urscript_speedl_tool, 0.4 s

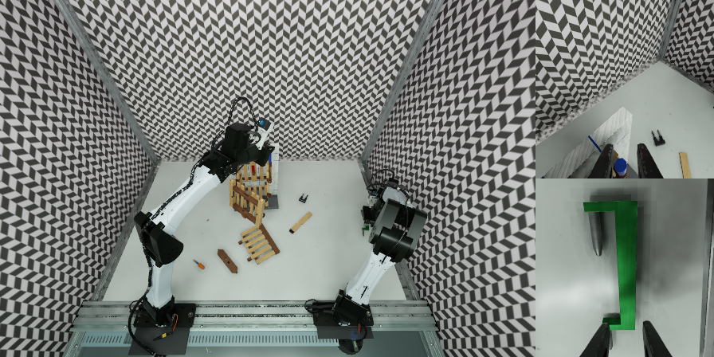R 428 859 443, 0 100 0, 98 0 -21, 24. L 2 535 584, 60 41 69, 75 0 -66, 17. Camera 887, -1 77 63, 100 1 0

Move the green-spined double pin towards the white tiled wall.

speedl(in_tool([0.001, 0.002, 0.013, 0.00, 0.00, 0.00]), a=5) # right
rq_move(189) # right
speedl(in_tool([0.000, 0.000, 0.000, 0.00, 0.00, 0.00]), a=5) # left
rq_move(208) # left
